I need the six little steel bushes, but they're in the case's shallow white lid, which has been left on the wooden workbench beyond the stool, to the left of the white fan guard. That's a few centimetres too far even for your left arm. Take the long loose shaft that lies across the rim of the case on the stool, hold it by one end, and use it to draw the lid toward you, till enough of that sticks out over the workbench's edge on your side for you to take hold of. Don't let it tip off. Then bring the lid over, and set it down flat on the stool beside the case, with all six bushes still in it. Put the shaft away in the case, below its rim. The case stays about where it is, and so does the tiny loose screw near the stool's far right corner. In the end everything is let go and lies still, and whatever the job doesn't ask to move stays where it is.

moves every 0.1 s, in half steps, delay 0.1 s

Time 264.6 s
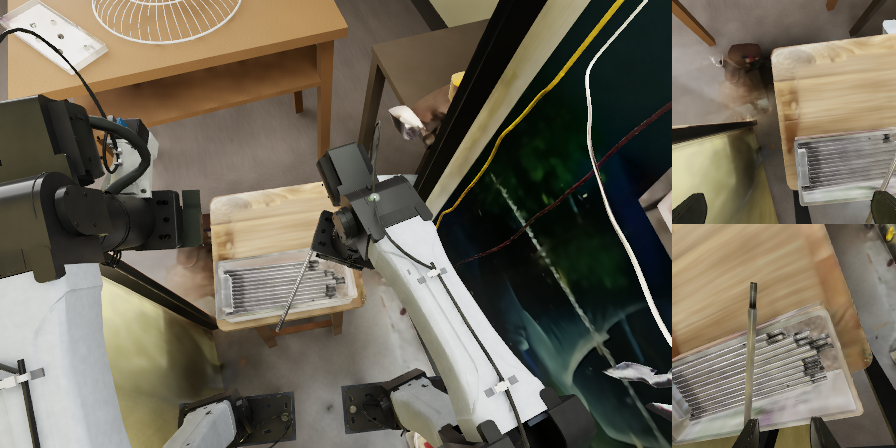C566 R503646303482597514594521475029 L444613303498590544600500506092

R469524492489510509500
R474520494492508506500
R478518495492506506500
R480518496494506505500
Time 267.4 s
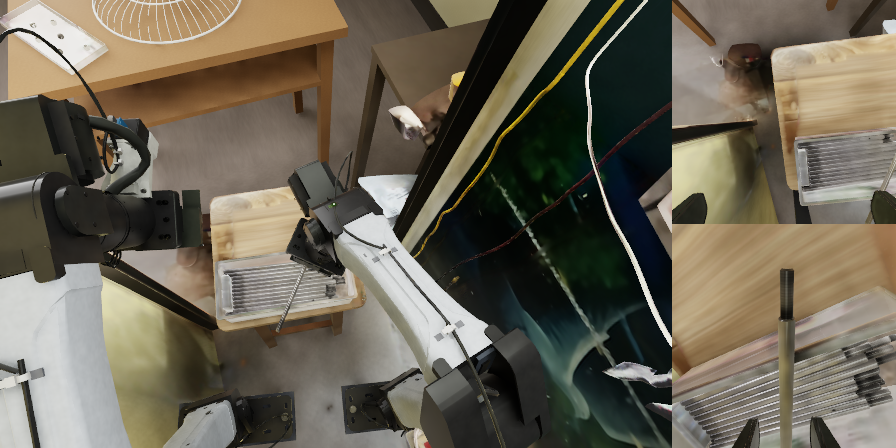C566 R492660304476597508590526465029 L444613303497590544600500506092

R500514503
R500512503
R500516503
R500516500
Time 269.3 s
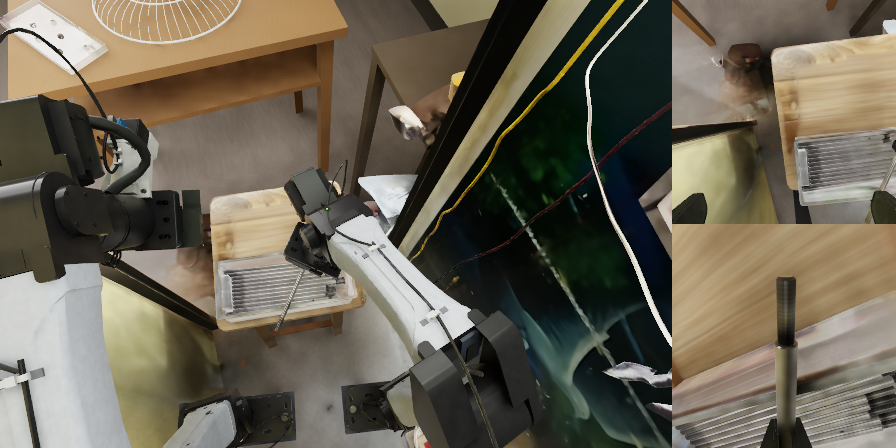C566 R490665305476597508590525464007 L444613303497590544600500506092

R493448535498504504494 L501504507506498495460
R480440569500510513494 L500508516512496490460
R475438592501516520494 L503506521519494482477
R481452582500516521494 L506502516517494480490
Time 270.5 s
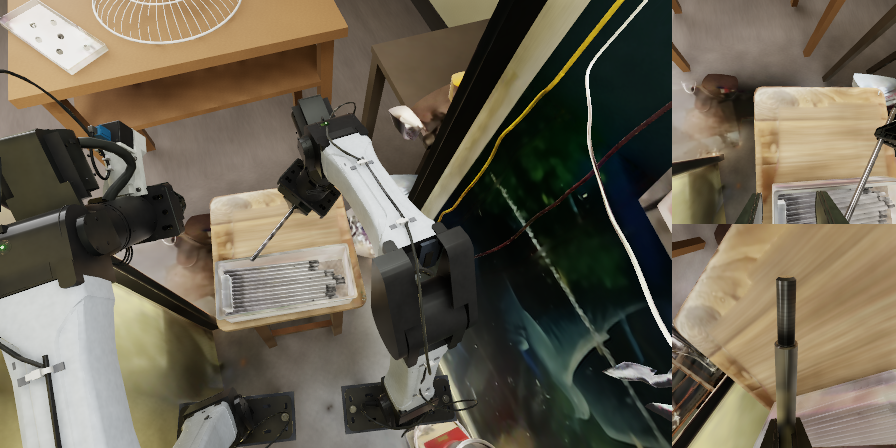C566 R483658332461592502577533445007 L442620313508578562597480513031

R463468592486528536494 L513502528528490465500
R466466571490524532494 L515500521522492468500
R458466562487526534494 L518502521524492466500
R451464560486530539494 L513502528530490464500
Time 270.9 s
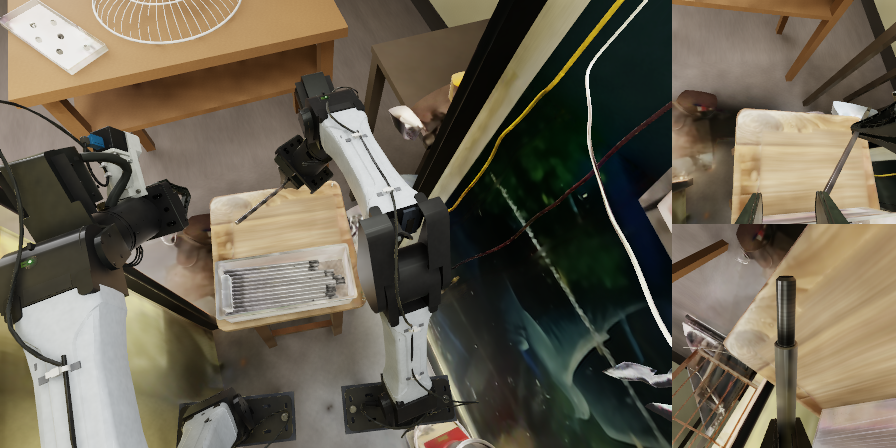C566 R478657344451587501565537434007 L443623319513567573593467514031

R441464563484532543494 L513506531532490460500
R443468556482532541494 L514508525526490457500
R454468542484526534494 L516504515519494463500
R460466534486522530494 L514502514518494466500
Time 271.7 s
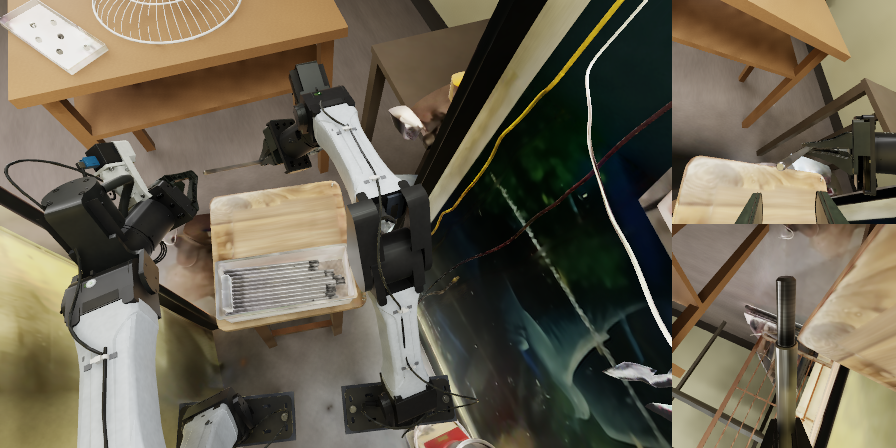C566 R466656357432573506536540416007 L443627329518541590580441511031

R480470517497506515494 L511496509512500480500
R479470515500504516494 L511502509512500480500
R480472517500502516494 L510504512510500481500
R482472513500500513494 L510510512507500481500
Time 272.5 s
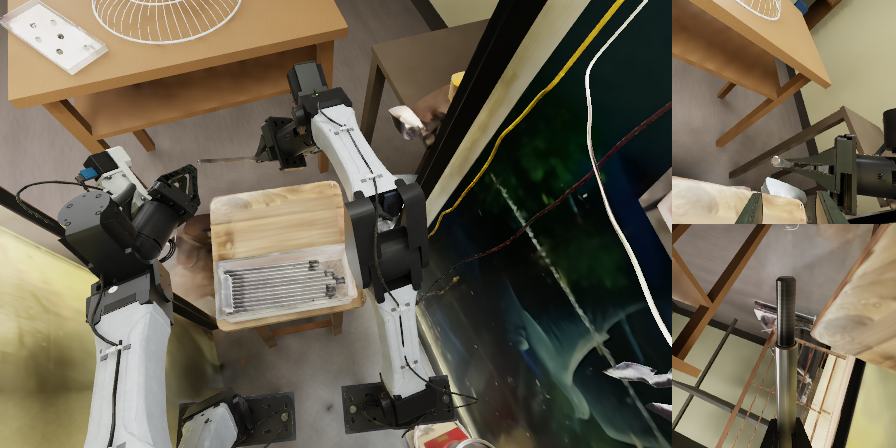C566 R464656358429570507529538412007 L442628332517527595571430507031

R489472509505498509494 L511500501500506494500
R492476506504498507494 L511500501500506497500
R495486504502498506494 L511500501500506497500
R498492504 L508500501
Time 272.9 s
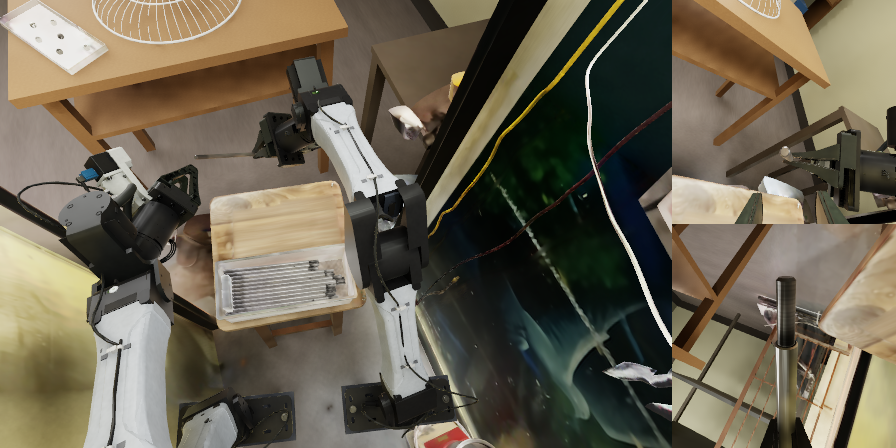C566 R463653359427568508528540413007 L443628332518527595570429507031

L506500500
hold
hold
hold
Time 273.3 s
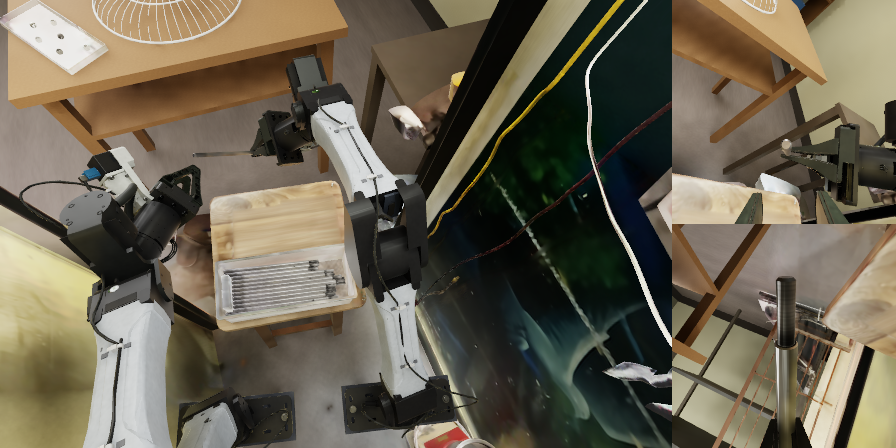C566 R462652359426567507528541413007 L443628332520527594569428506031

hold
L501502507
L503504513
L506510529
L504512539
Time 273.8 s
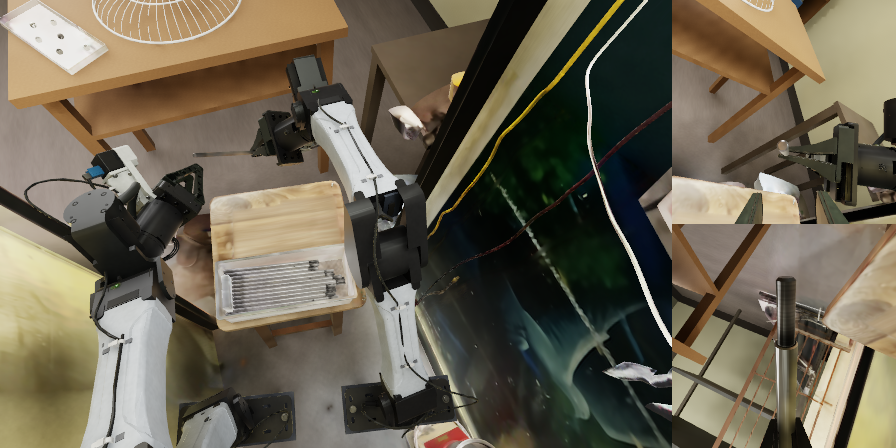C566 R462652359426567507528541413007 L445629334522526594569428504031

L497508534
L492498533501492502500
L490486535505492503500
L490482535505492503500
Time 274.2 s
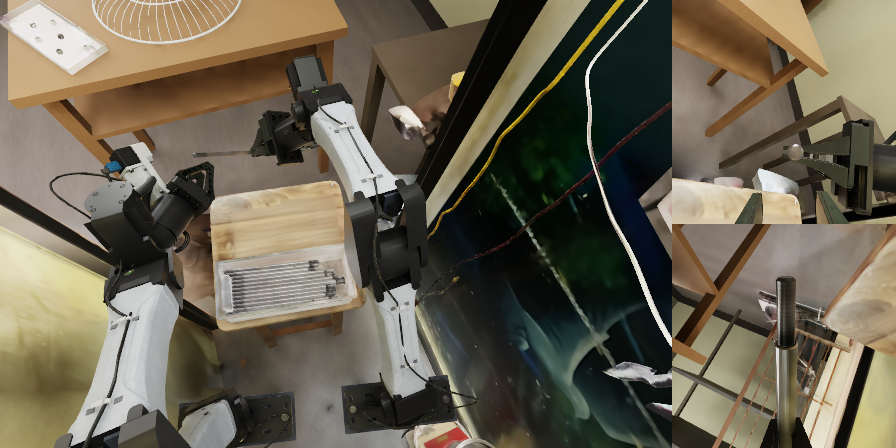C566 R462652359426567507528541413007 L447634338524528593568427505031

L488480529505492503500
L488478526505492503500
L488478526505492503500
L489478528505492503500
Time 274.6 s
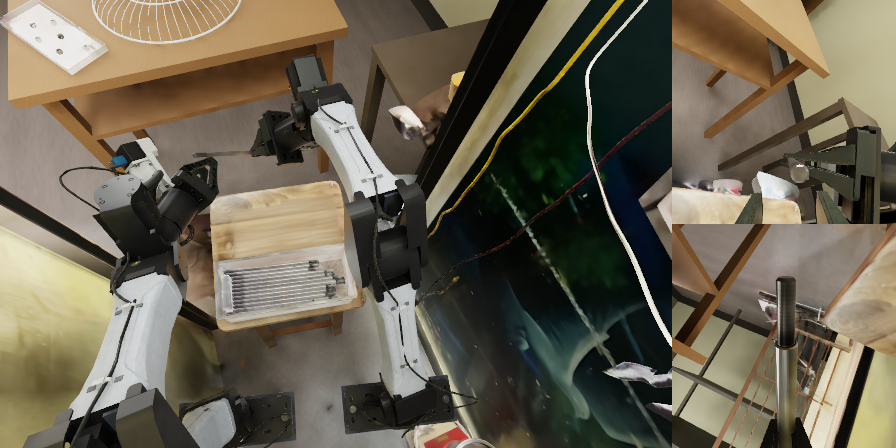C566 R462652359426567507528541413007 L448635341524528593568427505031

L488478526505492503500
L487478524505494503500
L487476524507494505500
L486476520507494505470
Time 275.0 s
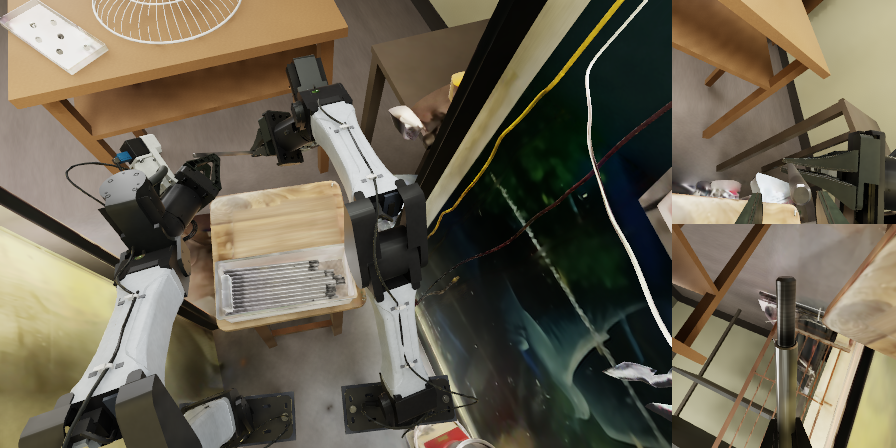C566 R462652359426567507528541413007 L448636343524528593568427505031

L487476516505494506470
L485474513504494505491
L485476513504492505495
L485476513504492505495
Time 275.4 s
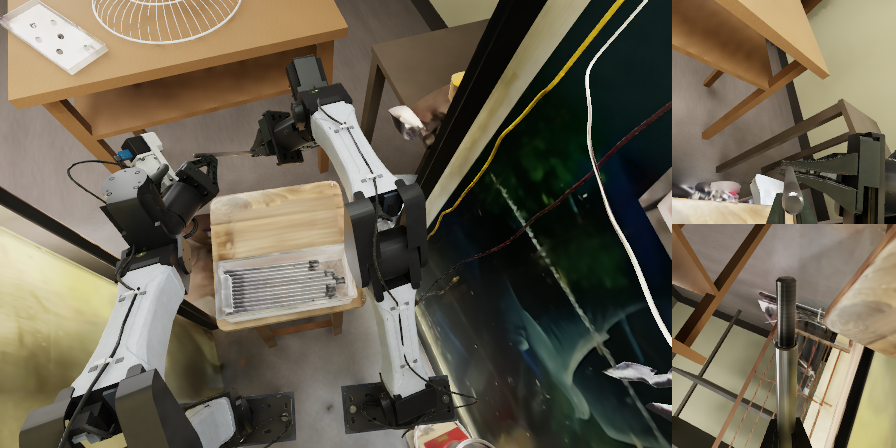C566 R462652360426567507529541413007 L449636344524528593568427505006

L485476513504492505495
L485478510505492503495
R500502497 L485480510505494503495
R500504497 L487482509505494503495
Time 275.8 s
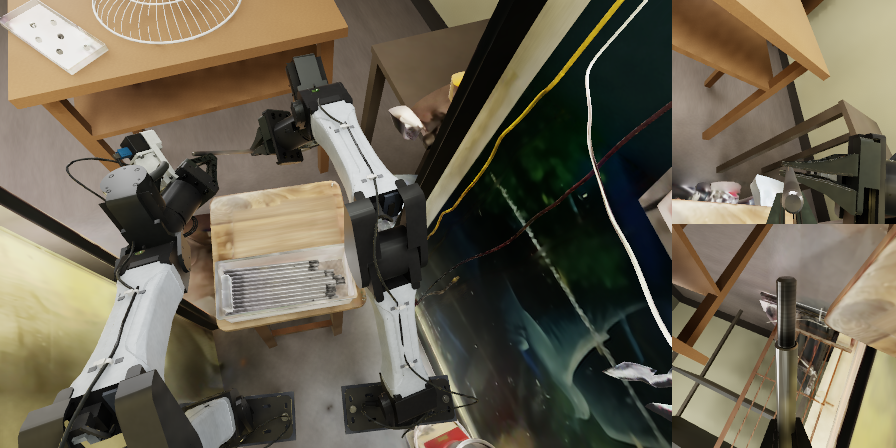C566 R462652360426567508528541413007 L449635345524528593568427505006

R502504496 L488482508505494503495
R502504496 L488484505505494503495
R502504496 L488484505505496503495
R500504494 L490486503504496502495
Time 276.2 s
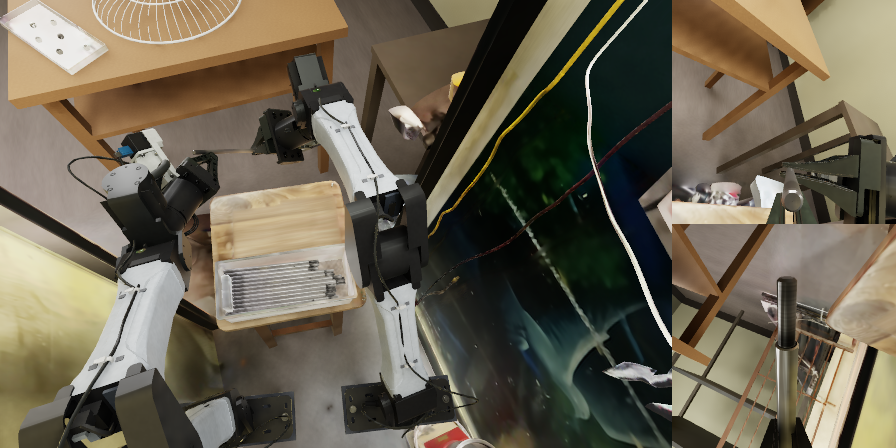C566 R462652360426566508527541413007 L449635345523528593568427505006

R500504494 L490486503504496502495
R502504496 L490486503504496502495
R502506496 L490486503504496502495
R502506496 L491486502
R500506494 L491488502
R502506496 L491488502
R502506496 L491488502
R502506496 L491488502
R502506496 L491488502
R502506496 L491488502
R502506496 L491488502
R503506495 L491488502
R502506496 L491488502
R502506496 L491490502
R502506496 L491490502
R502506496 L491490502
R502506496 L491488502503496503514
R502506496 L490488503503496503514
R502506496 L490488503503498503510
R502504499 L514526488492508496500
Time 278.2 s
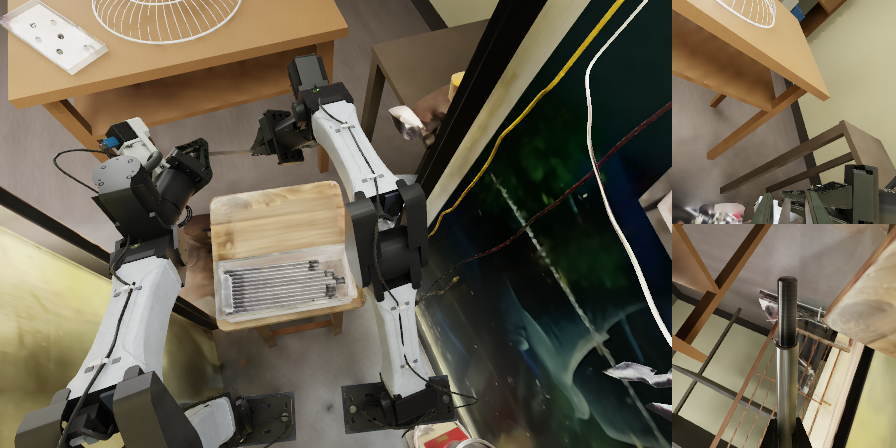C566 R462652360426566507529542414008 L444629348515523596571429506019

R501504502496506498494 L527536485489514493500
R501500502496506498494 L528536484489514493500
R500498503497506500494 L531536484489516493500
L531536484489516493500
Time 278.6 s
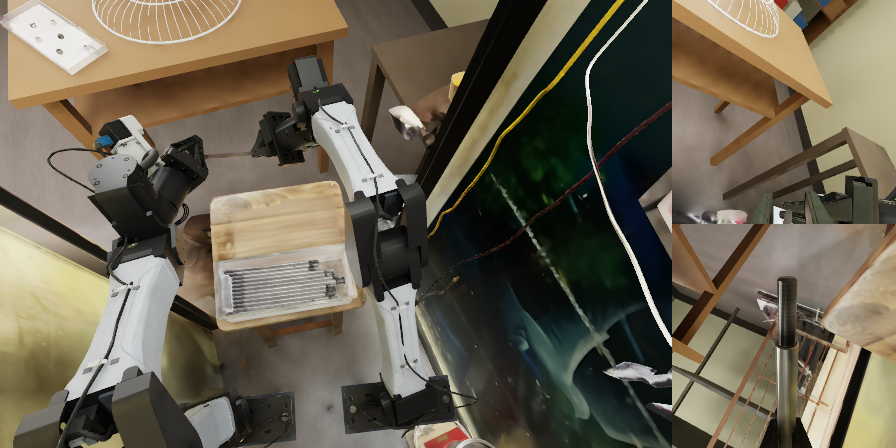C566 R462653359426567507530542414008 L443628348513523596571430507019

L531536484489516493500
R500494503 L531534484491516492500
R498494501 L530530485492516494500
R498494501 L528528487493514495500
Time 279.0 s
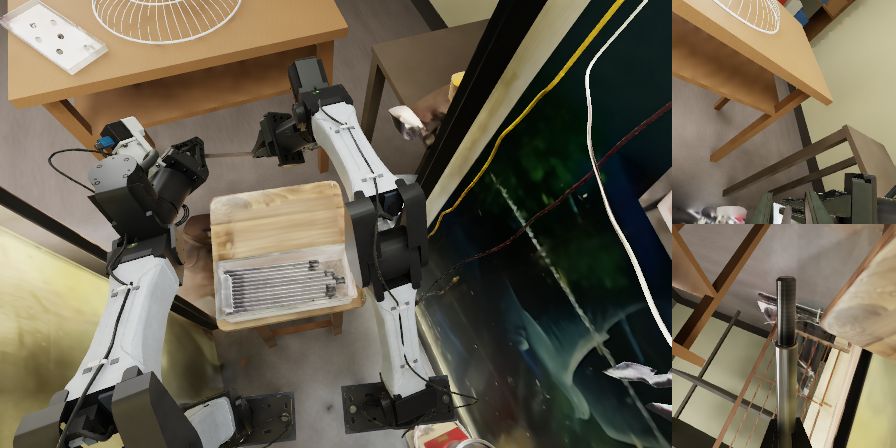C566 R463653360426567507528540413007 L443629348515524596570429507019

R499492498 L521520490495510497500
R499490498 L512512495
R499490498 L504504499
R499490498
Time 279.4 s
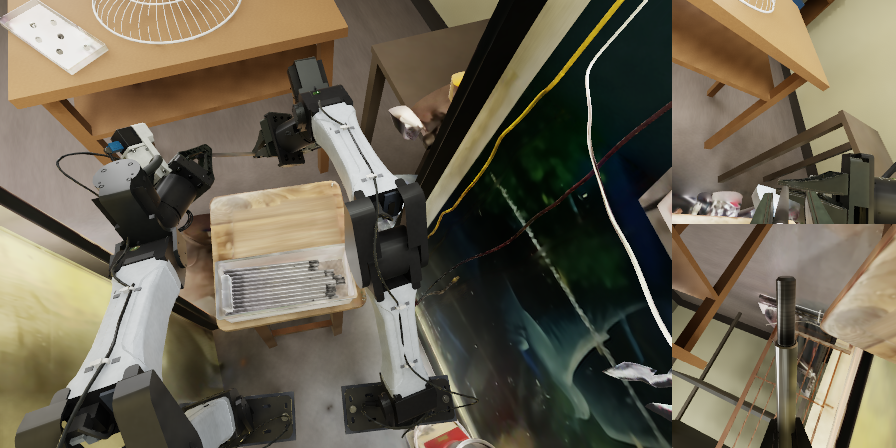C566 R463654360427568508528540413007 L446632346521526594569428505019

R499490498
R499490498
R499490498
R499490498 L501506502
R499492498 L503510503
R499492498 L504512505
R499492498 L505512509
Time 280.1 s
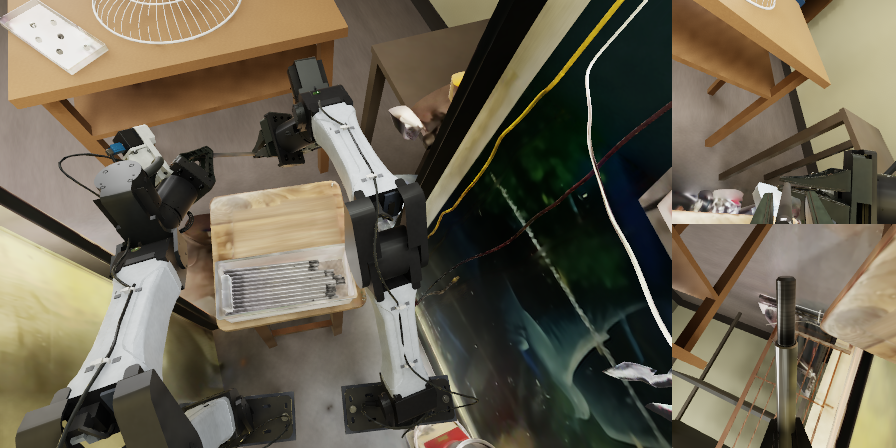C566 R463654360427568508528540413007 L447633346521527594569428505019

R499492498 L502508509
R499496498 L496510508
L494512508
L494510508
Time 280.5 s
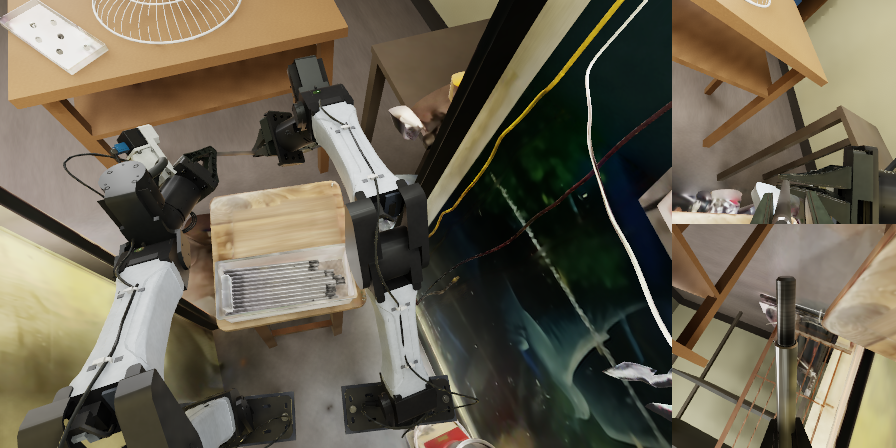C566 R463653360426567508528541413007 L448633346522526594569428504019

L494512508
L494512508
L494510505
L494506502
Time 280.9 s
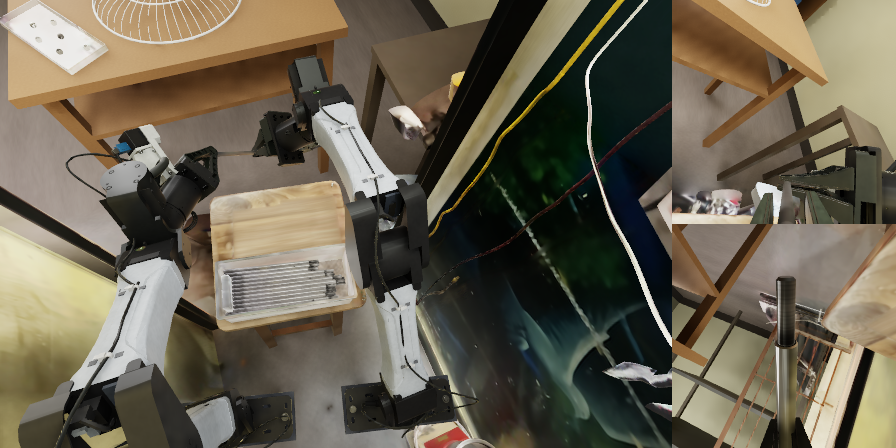C566 R463653360426567508528541413007 L448634347522527594569428504019

L496500501
L497500503
hold
hold
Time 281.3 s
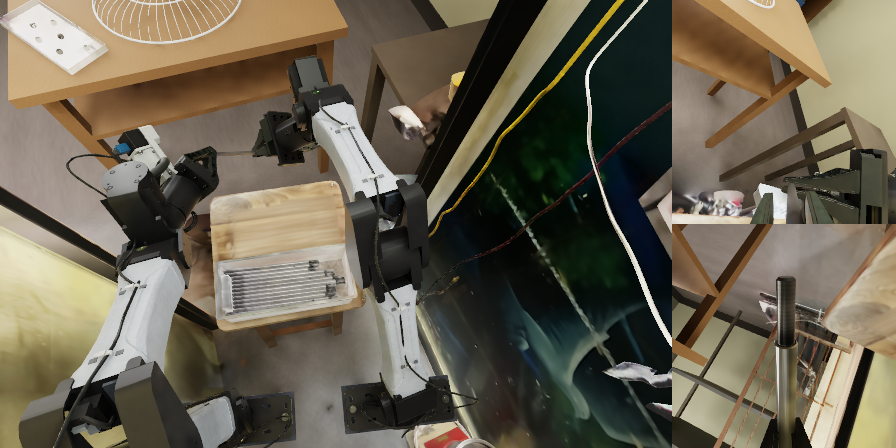C566 R463653360426567508528541413007 L447634347521527594569428505019

hold
hold
L500496500502500499481
L500496500502500499481
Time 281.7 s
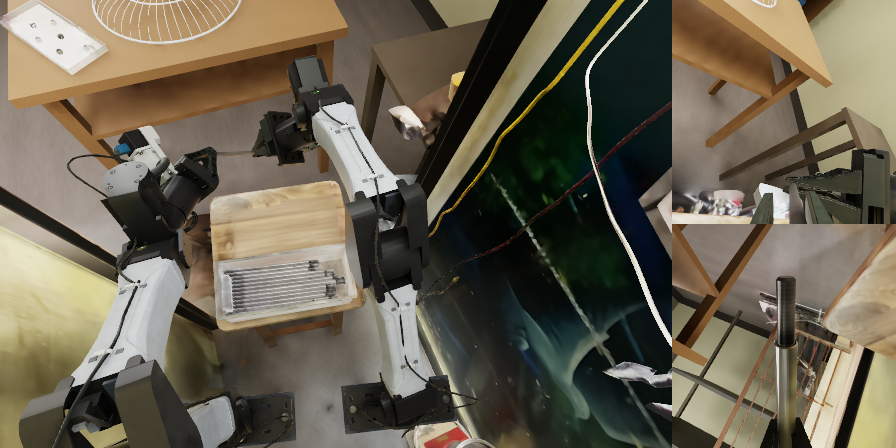C566 R463653360426567508528541413007 L447635347521527594569428505013

L499500498500498500494
L499500498500498500494
L497500500500498500494
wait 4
R500500500500500500528
R500500500500500500528
R501500502499500498518
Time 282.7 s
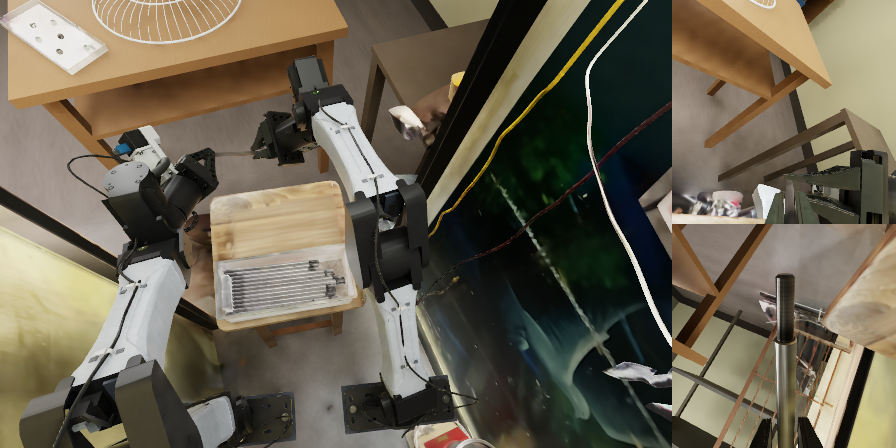C566 R462653359426567507528541413025 L447635347520527594569428506008

L504496499
R501502504 L506494500
R501500507 L506494500
R510492505 L506494500
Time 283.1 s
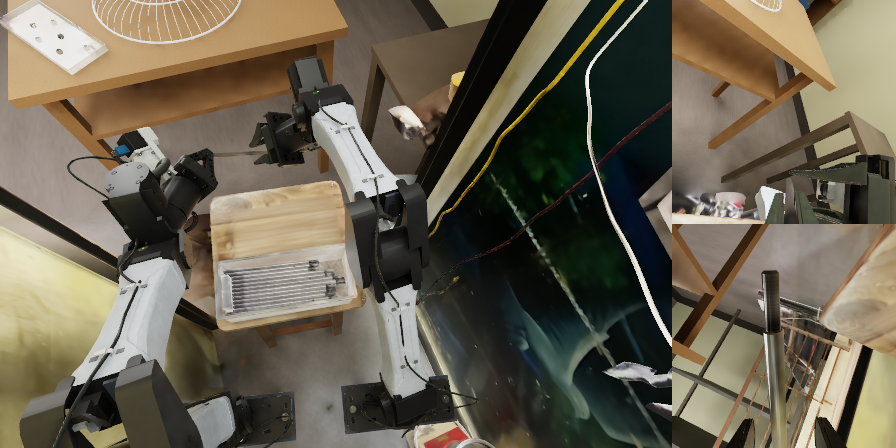C566 R462653359426567507528540413034 L446635347518527594569428508008

R518486503 L506494500
R538472499505500496500 L498488507503502503494
R556454495507498496500 L490482516502502506494
R574440492515494490516 L472468535505498512494
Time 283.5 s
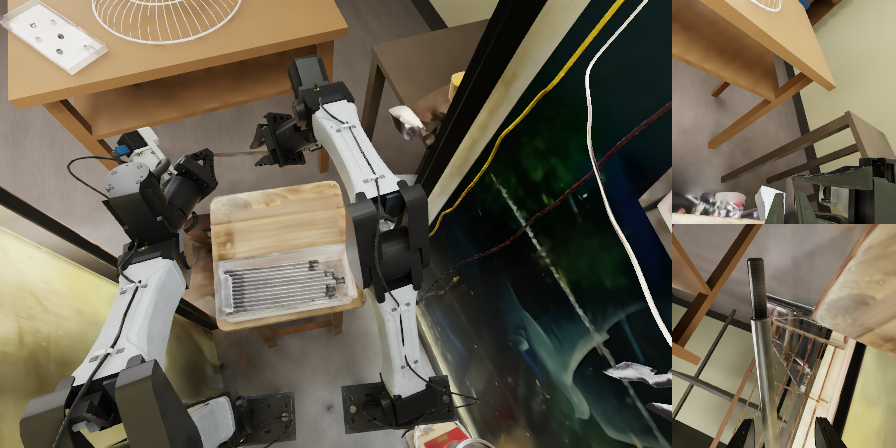C566 R464652357427568504530537412034 L446635347518527594569428508008

R582432491524490488516 L455454552506494516494
R564444495527488488508 L453452550507492518494
R558460491525486484500 L439452549507488520494
R556476486524484479500 L431452551505486525494
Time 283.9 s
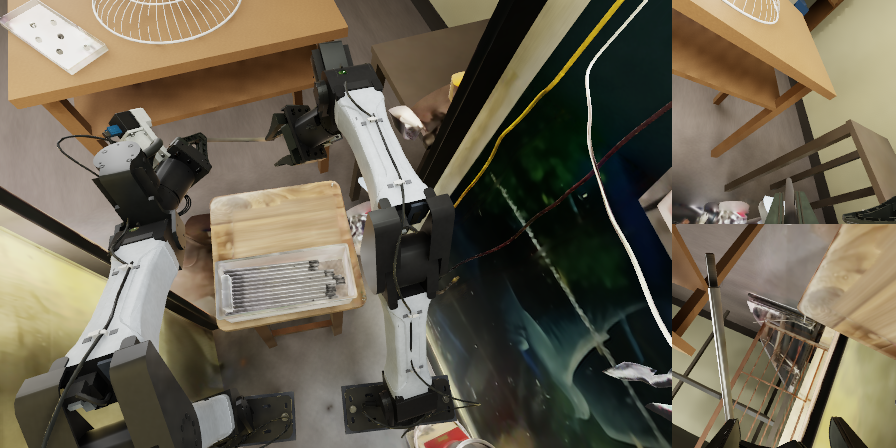C566 R474642353430571504536541416050 L443631353517527595572431507008

R560480484525484476500 L422450556505484527494
R550484491523488481500 L435456544505486525494
R553484489522488479500 L433456541505484525494
R558492479519486476500 L427456544504484526494
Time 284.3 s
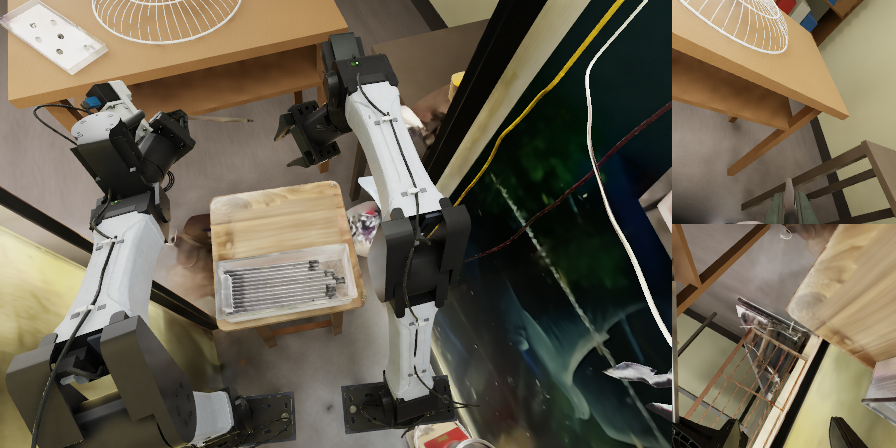C566 R480637350435575506547547425050 L435625361510527596577437510008

R566494476519486473500 L416450550505482527494
R555500482515488477500 L429458540504484523494
R556502479513488476500 L428458535502484524494
R559506476514486473500 L422458538502482527494
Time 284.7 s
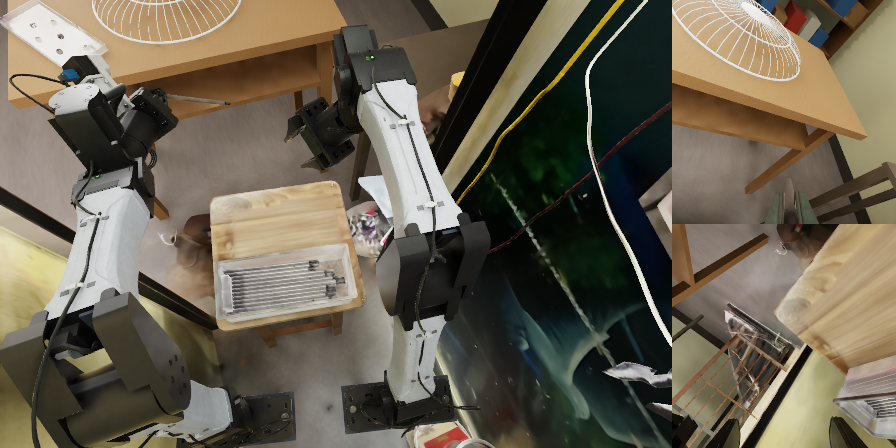C566 R486632346441580509556550434050 L427619368502527596582444514008

R566504473515486471500 L411450544502480530494
R558504479512490477500 L425460532502482524494
R560504478513490476500 L421460528502482527494
R562506474512488474500 L417460529501482528494
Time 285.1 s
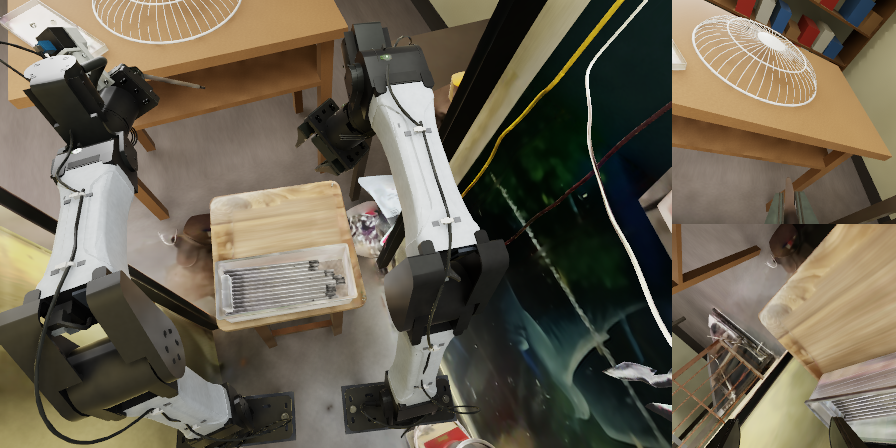C566 R492629342447584513566550444050 L418614374493526596586453519008

R566504470512486471500 L405454533500480531494
R556506479511488475500 L420462523499482527494
R557506478511488475500 L418462517498480528494
R560508472511488472500 L413460518496480529494
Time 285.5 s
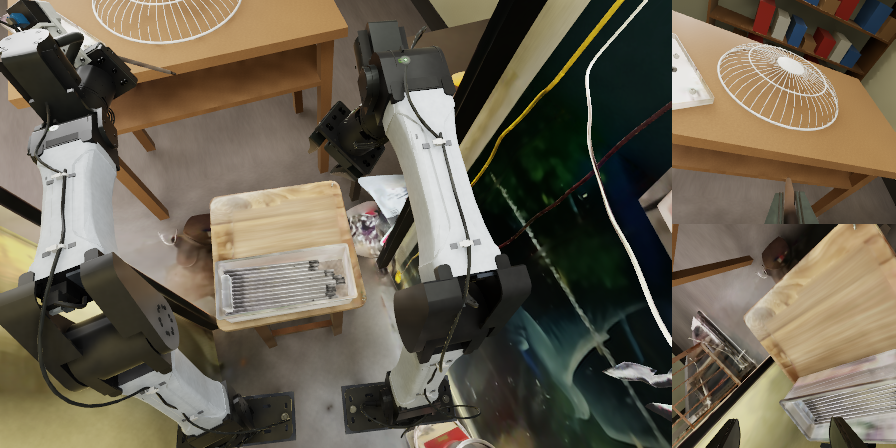C566 R498626337454587517574549454050 L407609379485525596589462524008

R568504469511486470500 L402456520497478534494
R556504476508490475500 L418466512499480527494
R559504476511488475500 L415470504495478528494
R563508473511488472500 L409468504493478529494
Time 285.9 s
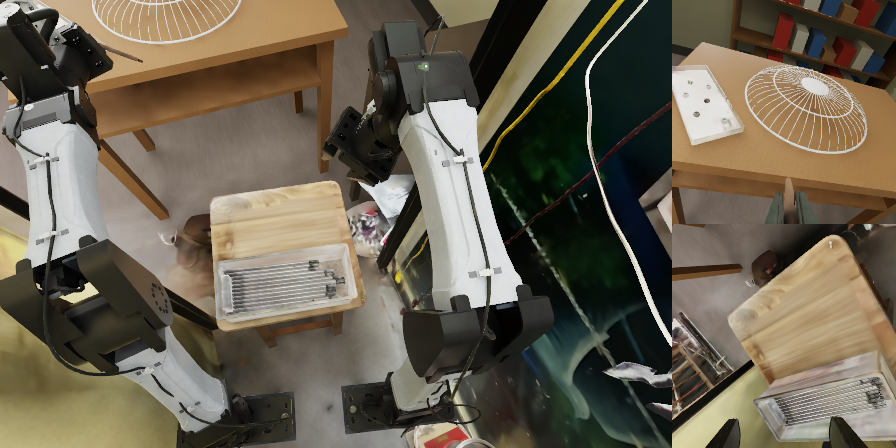C566 R504622333461589521582545464050 L397604382475524594591473532008

R569504467511486470500 L396462504493476535494
R577494464516482466500 L390464497491472536494
R583492459519478463500 L390468491491472536494
R569502467513484468500 L417476489493478529494
